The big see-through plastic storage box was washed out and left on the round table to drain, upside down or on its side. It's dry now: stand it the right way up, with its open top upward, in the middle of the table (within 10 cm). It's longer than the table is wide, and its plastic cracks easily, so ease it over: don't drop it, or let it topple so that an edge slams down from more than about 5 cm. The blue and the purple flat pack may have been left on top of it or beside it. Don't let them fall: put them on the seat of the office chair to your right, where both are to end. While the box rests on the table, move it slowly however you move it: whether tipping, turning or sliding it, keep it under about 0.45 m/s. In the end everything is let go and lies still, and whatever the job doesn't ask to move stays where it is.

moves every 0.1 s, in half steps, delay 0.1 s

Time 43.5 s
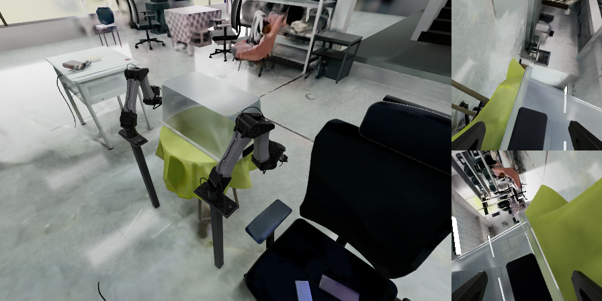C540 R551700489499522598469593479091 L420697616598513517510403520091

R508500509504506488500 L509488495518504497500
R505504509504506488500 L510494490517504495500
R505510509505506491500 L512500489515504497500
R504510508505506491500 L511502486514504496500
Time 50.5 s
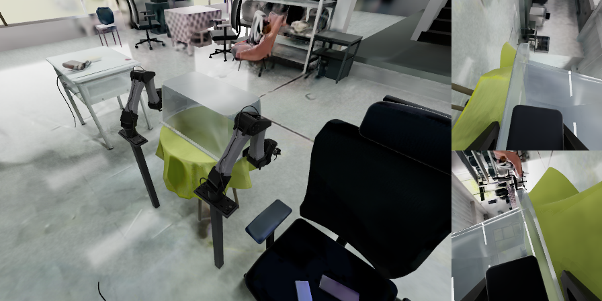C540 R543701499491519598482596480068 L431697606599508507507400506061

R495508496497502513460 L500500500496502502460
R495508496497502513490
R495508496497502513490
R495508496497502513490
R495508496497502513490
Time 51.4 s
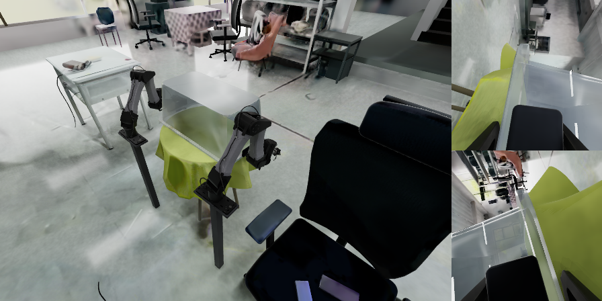C540 R542701499491519598482596480068 L431697607599509507508400505060

R500508497497502510490 L498500496
R500508497497502510490 L499502494
R498508499497502510490 L501502493
R498508499497502510490 L499502494
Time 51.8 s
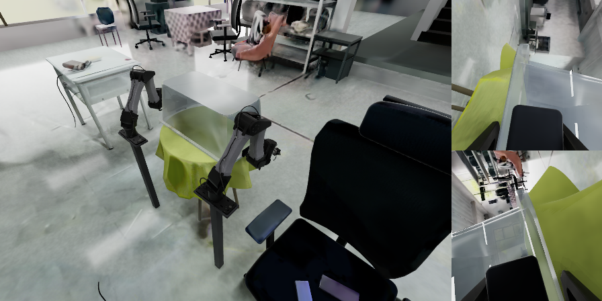C540 R542701499491519598481596480068 L431697607599509507508400505060

R498506499498502509490 L499502494
R500506497498502509490 L499502494
R498506499498502509490 L499502494
R498506499498500509490 L499502494
R498506499498500509490 L501502496
R498506499498502509490 L501502496
R497506500498500509490 L499502494
R498506499498500509490 L499502494
R498506499498502509490 L499502494
R498506499498500509490 L499502494
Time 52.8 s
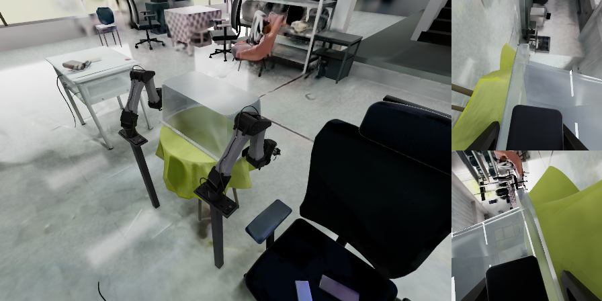C540 R542701499491519598481596480068 L431697607599509507508400505060

R498506499498500509490 L499502494
R498506499495502509490 L499502494
R497504500497500507490 L501502496
R499500502495500509490 L501498496
R500496500494502511490 L501496496494500501490
R503472503496500512490 L500474497492502504490
R503450505496498512490 L501452498491502505490
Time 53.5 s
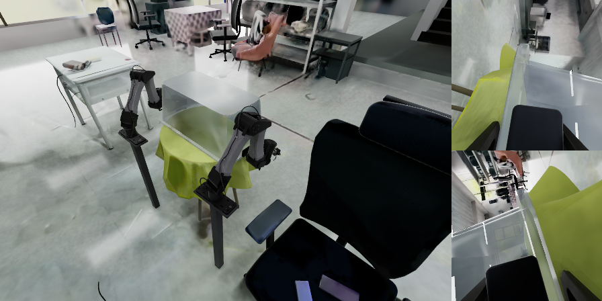C540 R542701499491519598481596480068 L431696607599509507508400505060

R508412506498496509490 L501422496492504507490
R508380509504492501490 L502402494497502507490
R512372504509490495490 L498406483497500510490
R513364503515486484490 L495414475496498512463
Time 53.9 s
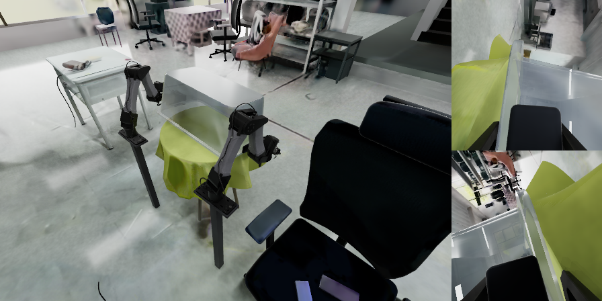C540 R541696498489525596470592473068 L431686605599512503512402513058

R513362493516484480490 L489422460493496515463
R513358487517482475490 L485426449489494517463
R511360483515482476490 L483436445486494517490
R508362483515480476490 L483444445483496517490
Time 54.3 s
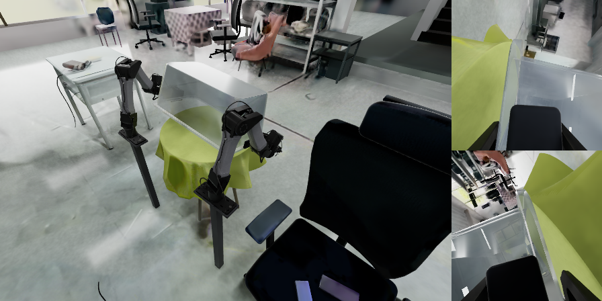C540 R541689494484529594463587467068 L428675599598520504519404520058

R505370484513480477490 L485454449483498517490
R499378482512480479490 L485460452485500516490
R494384479512480479490 L487454453489502514490
R486384479512478479460 L487444456494504511490
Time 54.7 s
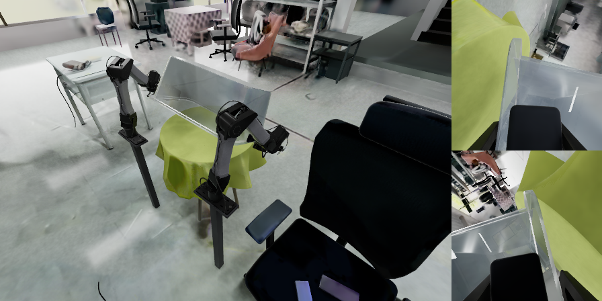C540 R541684489480536591455579459064 L424673591594533503530412538058

R480382476512476479460 L486432457499506507490
R476382476512476479460 L486422460505508504490
R470382470512476482490 L486414460507510503490
R462382467513476484490 L483412461507512501490
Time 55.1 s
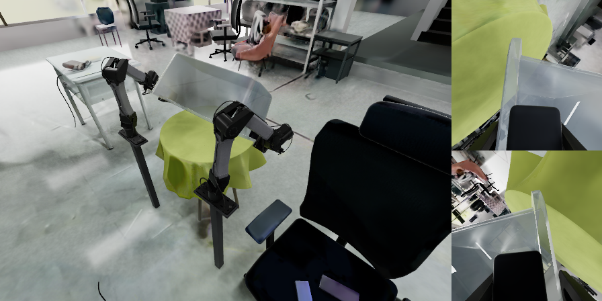C540 R540681483475545586446568449062 L419674581589546498539427556058

R456386462511476486490 L480414458506512502490
R452388458512476489490 L478418457506514502490
R447394457512478489490 L478422457506514502490
R444396458513478490490 L479426460504516501490
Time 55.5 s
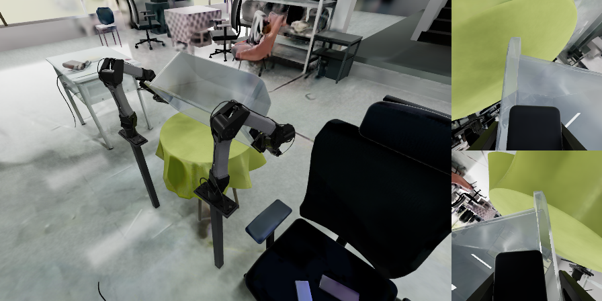C540 R535677474469554578439552440061 L414671572583555490547443567058

R445400460513480490490 L482430465504516501490
R446404462513480493490 L482434468504516501490
R448412466512482494490 L485442470503516503490
R450416470514482496490 L487446474502518501490
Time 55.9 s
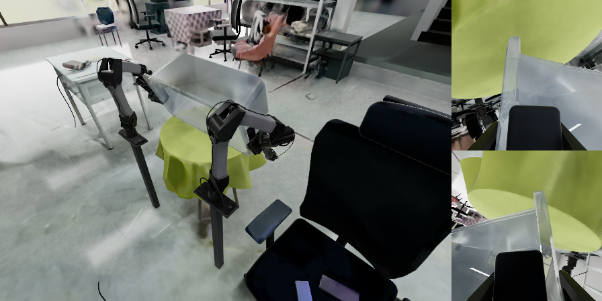C540 R526675462461563568432530433061 L407669563574563478554463575058

R456418478514484496490 L494450482502518501490
R461420484515484497490 L500456490500520500490
R468424495514484499490 L507466501497520500490
R476430501513484500490 L514474509494520501490
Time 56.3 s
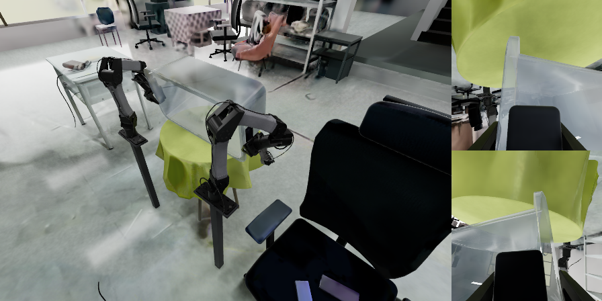C540 R522674456455567559430514430061 L404667558567567469558478579058

R489436517513484503490 L523478516493518502490
R502446530513484506490 L530480524492518504490
R512452546514484509490 L533482532491518505490
R516454554514484509490 L537484537489518507490
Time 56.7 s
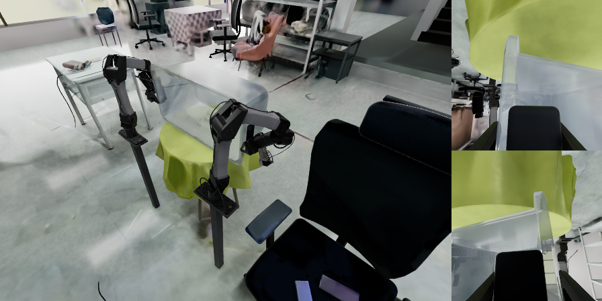C540 R520673454447569549428494431061 L405668558560568457560497580058

R514450550522484502490 L532484531496518502490
R509446543528484497490 L524482522503516497490
R500448531531484494490 L511482509507516495490
R496450527531484494490 L506484505507518495490
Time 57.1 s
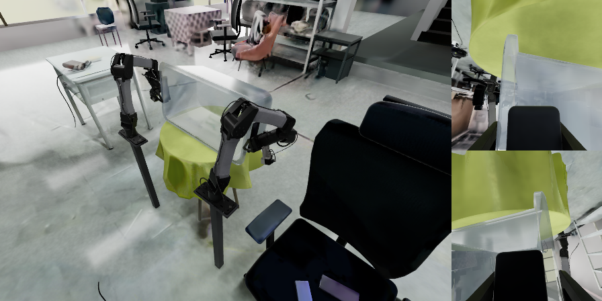C540 R523674457441569542429481432061 L409670563554568450560510579057

R494462521528484494490 L502498504507518498490
R493470518525484495490 L497506503506518499490
R495472516526484493490 L496508502507518501490
R496474515525484492490 L495508503510518500490
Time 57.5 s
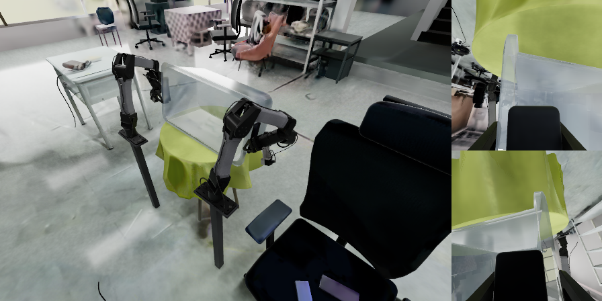C540 R523676457439568539430476433061 L409671563552567448560515579057

R496478515525484492490 L495510503510518500490
R496482512523484490490 L492516504509518502490
R497488510520484491490 L490520502507518503490
R495490509519484492490 L490522502508518506490
R495494509519484492490 L489526504508518506490
R497496507516484493490 L487528503507518508490
R497496507516484493490 L487528503507518508490
R497496507516484493490 L487528503507518508490
R497496507516484493490 L487528503507518508490
R497496507516484493490 L487528503507518508490
R497496507516484493490 L487524503508518506490
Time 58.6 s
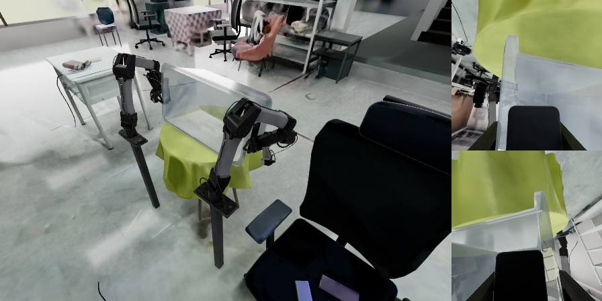C540 R523676457438568539430475433061 L409673563551568447560517578057

R496498505516484493490 L489516501506516505490
R496500502516482493490 L490508500506514502490
R496502502516482493490 L492502501506510499490
R496502502515482491490 L493498499506508499490
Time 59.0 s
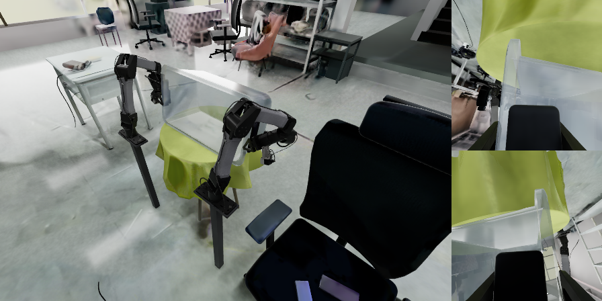C540 R523675458439568540429475434061 L408676563547569445562518576057

R497504500515482491490 L494494501504508498490
R497504500515482491490 L494494501504506498490
R497504500515482491490 L494494501504506498490
R497504500515482491490 L494494498
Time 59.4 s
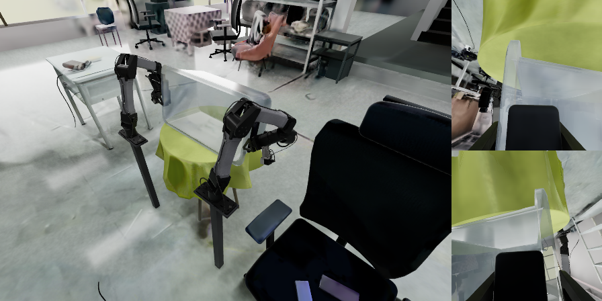C540 R523675458438568540429475434061 L408676563545570445564518575057

R497504500515482491490 L494494498
R497504500515482491531 L496494499501502498536
R497504500515482491531 L497494497501502498537
R497502500516480490526 L498494496497498500529
